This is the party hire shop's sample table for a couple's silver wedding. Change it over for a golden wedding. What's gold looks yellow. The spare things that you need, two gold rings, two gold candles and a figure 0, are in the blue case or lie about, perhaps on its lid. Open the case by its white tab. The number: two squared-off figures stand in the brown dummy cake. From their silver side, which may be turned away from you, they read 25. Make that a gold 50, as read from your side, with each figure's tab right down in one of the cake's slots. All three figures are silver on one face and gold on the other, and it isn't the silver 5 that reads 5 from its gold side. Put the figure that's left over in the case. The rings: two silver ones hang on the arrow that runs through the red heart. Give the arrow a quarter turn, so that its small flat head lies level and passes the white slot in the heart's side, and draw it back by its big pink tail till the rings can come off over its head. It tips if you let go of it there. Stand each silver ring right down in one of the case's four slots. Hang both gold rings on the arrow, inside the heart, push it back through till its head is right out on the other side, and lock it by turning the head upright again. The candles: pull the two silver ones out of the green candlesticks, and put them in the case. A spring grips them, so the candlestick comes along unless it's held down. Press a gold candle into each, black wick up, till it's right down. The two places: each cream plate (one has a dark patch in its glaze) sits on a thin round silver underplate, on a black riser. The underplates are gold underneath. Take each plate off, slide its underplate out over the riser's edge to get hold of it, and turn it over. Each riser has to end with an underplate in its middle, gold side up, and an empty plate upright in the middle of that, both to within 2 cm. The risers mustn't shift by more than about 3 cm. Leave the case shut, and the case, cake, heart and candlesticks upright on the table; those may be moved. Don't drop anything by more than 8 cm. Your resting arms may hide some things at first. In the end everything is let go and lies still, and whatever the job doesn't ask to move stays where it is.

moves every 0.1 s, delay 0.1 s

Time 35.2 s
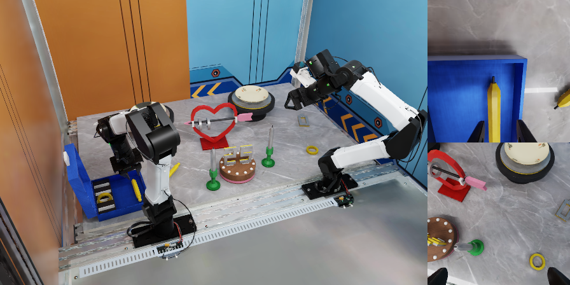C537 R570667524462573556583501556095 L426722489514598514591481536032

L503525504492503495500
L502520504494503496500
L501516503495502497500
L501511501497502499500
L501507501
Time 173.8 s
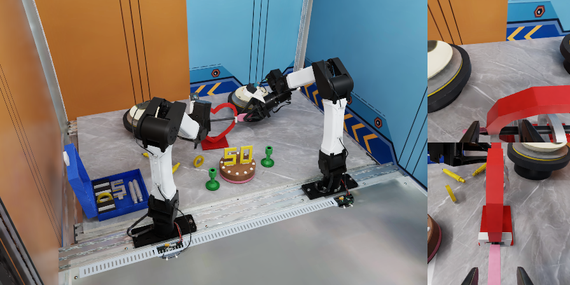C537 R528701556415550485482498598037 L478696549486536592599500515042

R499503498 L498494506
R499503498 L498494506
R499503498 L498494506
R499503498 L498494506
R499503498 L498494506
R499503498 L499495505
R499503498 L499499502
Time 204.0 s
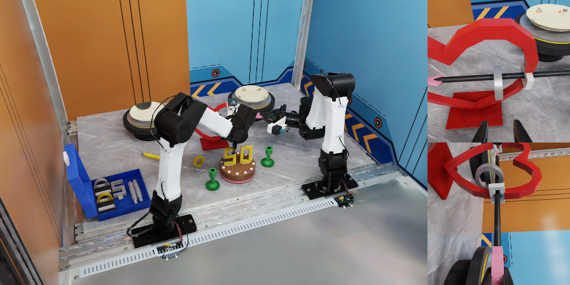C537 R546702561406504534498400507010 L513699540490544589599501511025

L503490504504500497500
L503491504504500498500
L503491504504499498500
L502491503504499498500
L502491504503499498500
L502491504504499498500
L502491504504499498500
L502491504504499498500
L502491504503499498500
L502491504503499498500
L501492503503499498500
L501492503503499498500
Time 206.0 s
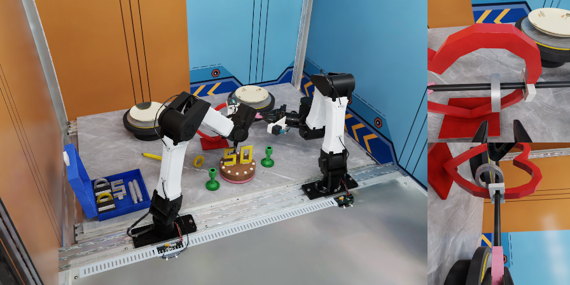C537 R546702561406504534498400507010 L513702546487543589599499515025

L497500517
L497497510
L499495507
L500495506
L500495505
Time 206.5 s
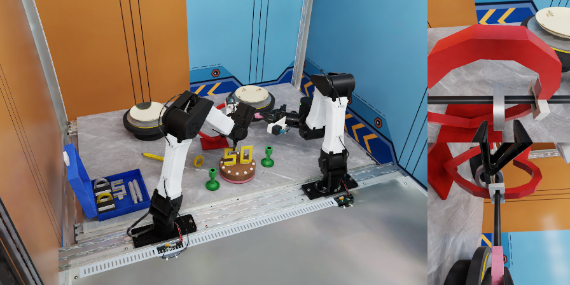C537 R546702561406504534498400507010 L512703549485543589599500517025

L500496505
L499496504
L499496504
L499496504
L499496504
L499496504
L499496504
L500497503
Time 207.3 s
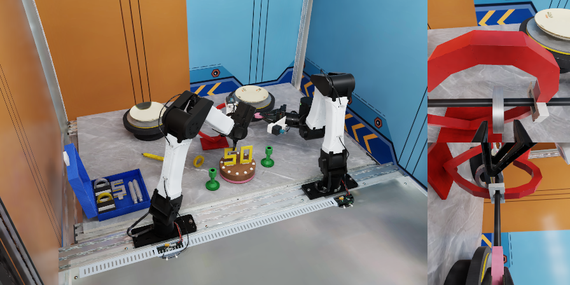C537 R546702561406504534498400507010 L512702550485543589599500516025

L501498502
hold
hold
hold
hold
L500501499499499500474
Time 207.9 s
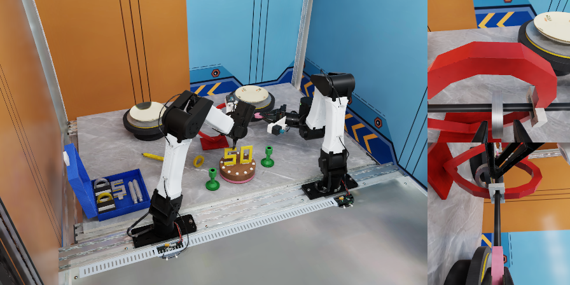C537 R546702561406504534498400507010 L512701551486542589599500516025

L500501499500499500474
L499501499500499500491
L499502499499499500491
L499502498499499500491
L494495498
L490489497
L476489494500499500491
L464488491
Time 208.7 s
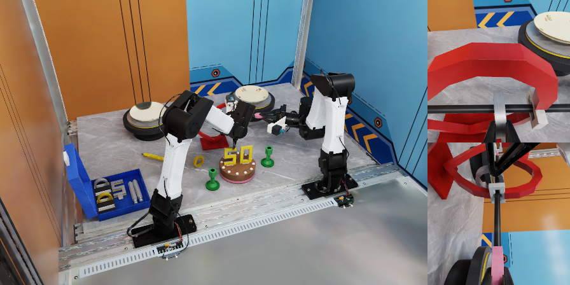C537 R546702561406504534498400507010 L509701551485543589599500517010

L454489488
L455489488
L459489489503502499491
L461489489503502499491
L467489488503503499491
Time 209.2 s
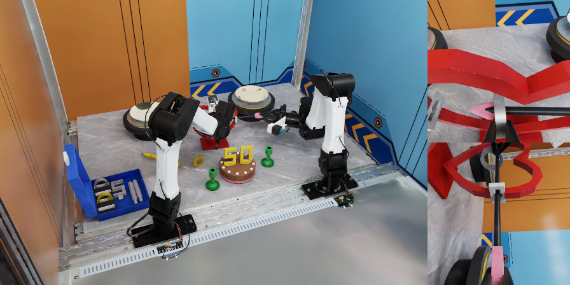C537 R546702561406504535498400507010 L491701548482544588598502519010

L472488488503503498491
L487489479503503498491
L499490470503503498491
L500494458502498497491
L495497449501493496491
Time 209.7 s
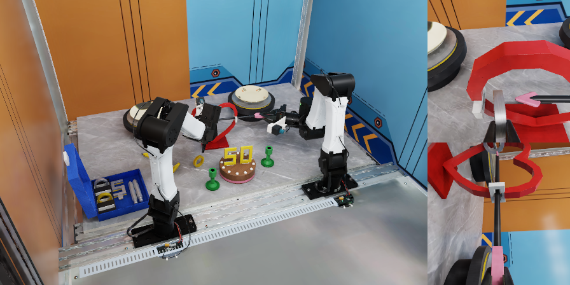C537 R546702561406504535498400507010 L485699540485543589599501516010

L473500449498482493491
L453503451496474491491
L441502456495469490491
L436503456494467490491
L434501456494466491491
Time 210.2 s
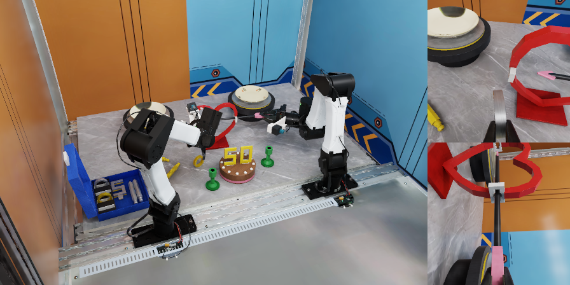C537 R546702561406504534498400507010 L474697525471548583592489539010

L433498456494466491491
L432490457496464491491
L430484457497463490491
L430484456498463490491
L430485453498463491491
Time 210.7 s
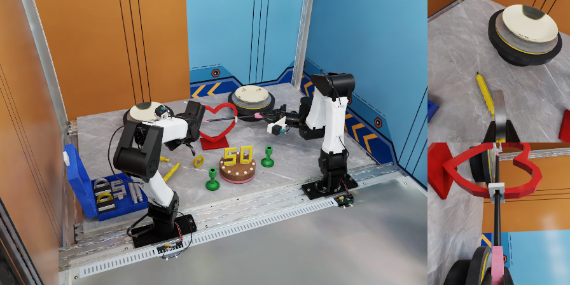C537 R546702561406504534498400507010 L448692513446557562564480574010

L433490451498463491491
L437493451498464490491
L442500449499464490491
L446505448500464490491
L451515447501464490491
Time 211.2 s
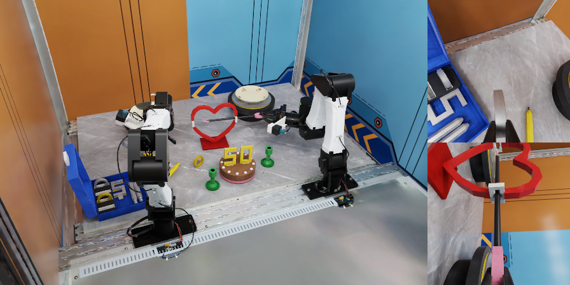C537 R546702561406504534498400507010 L420689497429564530517475595010

L455521447502465491491
L463532448502467492491
L469542448502469493491
L481549460497477492491
L488548473494484492491
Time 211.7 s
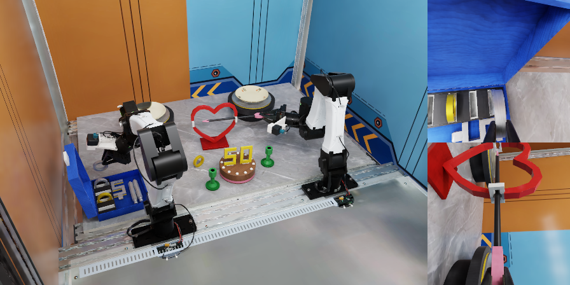C537 R546702561406504534498400507010 L403700477430571497471474592010

L498537488493492494491
L504529493493497495491
L507519494494499497491
L508514493494500498491
L508511491495499498491
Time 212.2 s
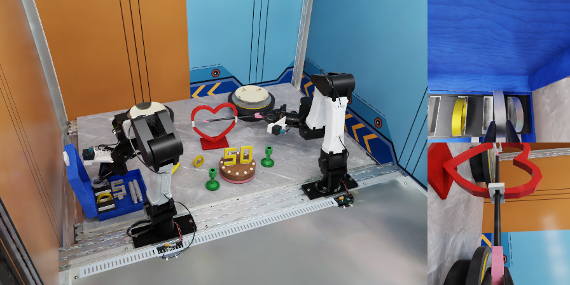C537 R546702561406504534498400507010 L401710477434575489465483592010

L507508490496499499491
L507506489497498499491
L506506489497498499491
L507506488496499499491
L507506488496499499491
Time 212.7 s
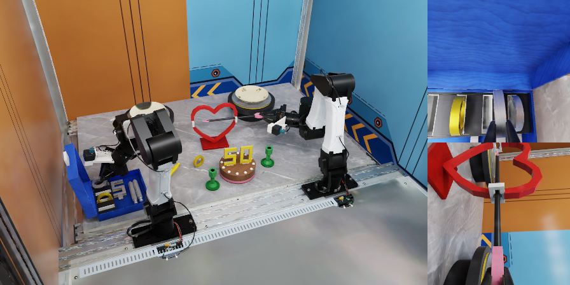C537 R546702561406504534498400507010 L402711477435575489465484592010

L507506488496499499491
L506505489496499499491
L506505489496499499491
L506505489496499499491
L507505489496499499491
L507505489496499499491
L506504489497499499491
L505503490497499499491
L505503490497499499491
L505503491497499499491
L505503491497499499491
L505503491497499499491
L505503491497499499491
L505503491497499499491
L504502492
L503501493
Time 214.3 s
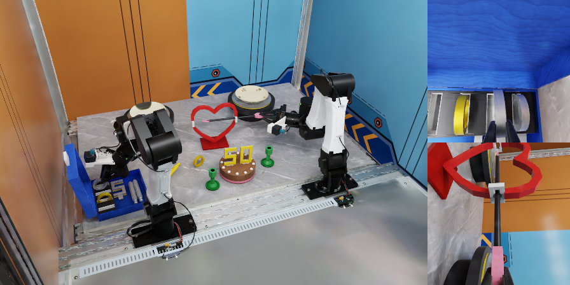C537 R546702561406504534498400507010 L403713476436576487464486592010

L501499496
L501498498
L500498498
L500497498
L497494500507502505491
L494491501514504509491
L496493502512505508491
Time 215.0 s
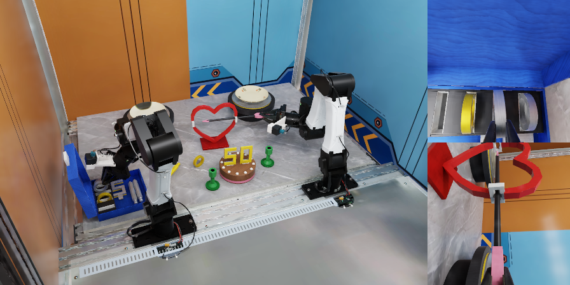C537 R546702561406504534498400507010 L404713473433574491466480592010

L495495507508505506491
L497501510503505503491
L500505507501505501491
L501504506500504500491
L500502506500503500491
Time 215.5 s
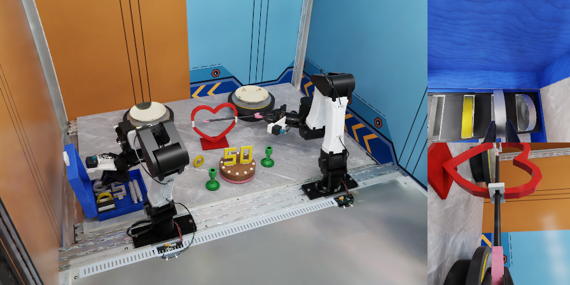C537 R546702561406504534498400507010 L403713474431573496468476592010

L499500506
L498500505
L498499505
L498499505
L499499505
L499499505
L499499505
L498499505
L498499505
L499499504
L499499504
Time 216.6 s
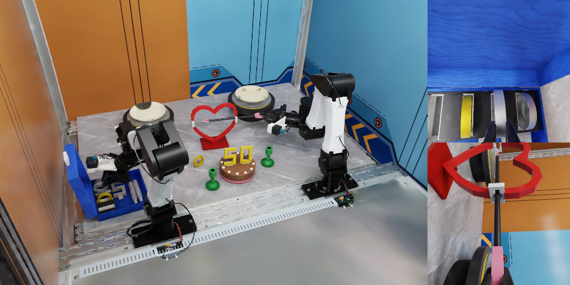C537 R546702561406504534498400507010 L403714474431573496469476592010

L499499504
L499499504
L499499504
L498499504
L499499503
L499499502
L499499502
L499499502
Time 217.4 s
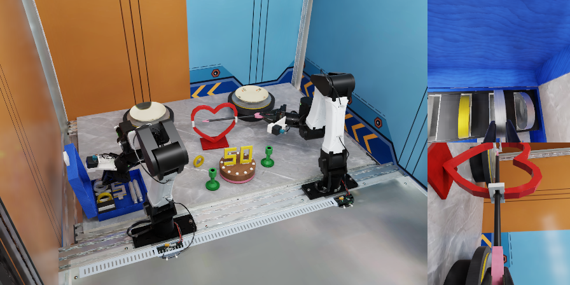C537 R546702561406504534498400507010 L403714475431572497470476592010

L499499501
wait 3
L499501505499501499491
L499504508497502499491
L499504508498502499491
L499500507
L500498505501501500491
L500499503
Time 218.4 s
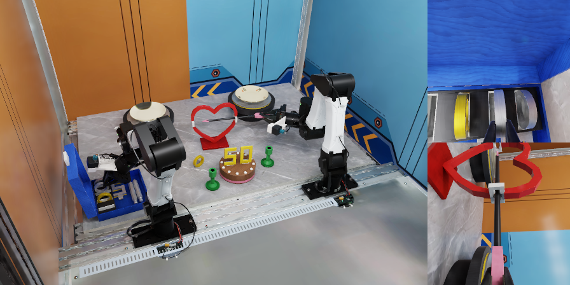C537 R546702561406504534498400507010 L403716476432573496471479594009

L500503503498501498491
L500507504496501497491
L499510504495500496491
L501513504494501495491
L503514503495501494491
L505517502495501493491
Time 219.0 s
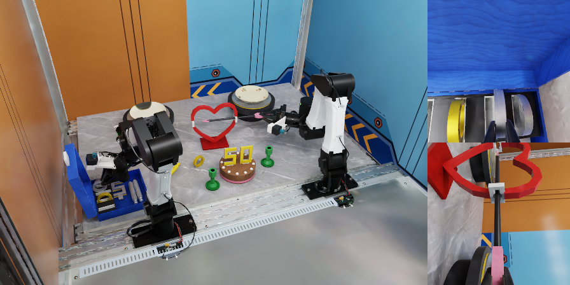C537 R546702561406504534498400507010 L401715477430571491471484594009

L507520502495501491491
L508522501495501490491
L510522500497502490491
L511522500499502489491
L512522499499501489491
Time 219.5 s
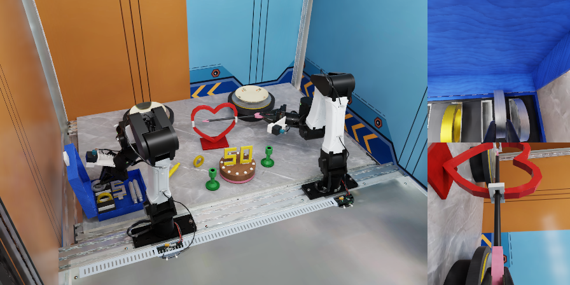C537 R546702561406504534498400507010 L400715478430570487471488595009

L511522500500501489491
L511522499500501489491
L511522499500501489491
L512522499500501489491
L512522499500501489491
L512512498505501492491
L513502496511502495491
L511494495516502498491
L507485495519502502491
L502490497513501503491
L500498499508502502491
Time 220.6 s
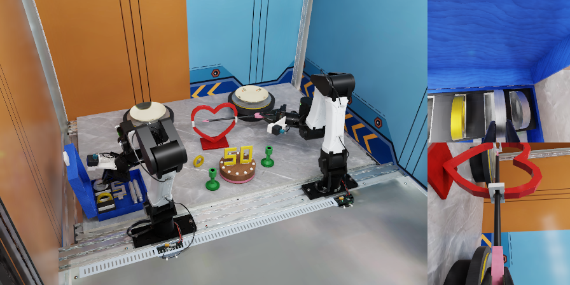C537 R546702561406504534498400507010 L403712476429570501473472592009

L500504501503502500491
L500504500
hold
L498499500
L499499499
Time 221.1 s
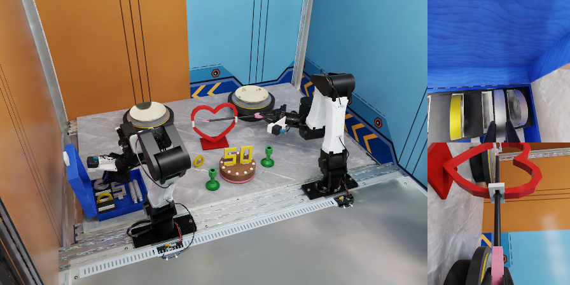C537 R546702561406504534498400507010 L403714477429571504475470592009

L499499498
L499499498
L499499498
L499499498
L499499498
L499499498
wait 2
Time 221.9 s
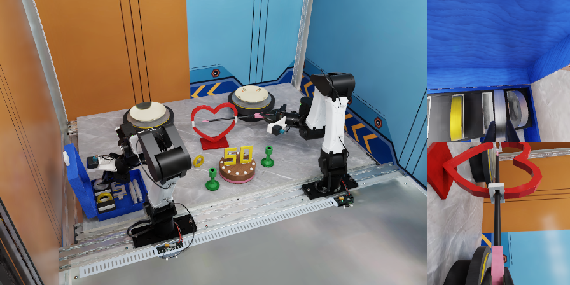C537 R546702561406504534498400507010 L403714476429571504475470592009

hold
hold
L501502499
L502504498499500499492
L502505498
L501505500498500499492
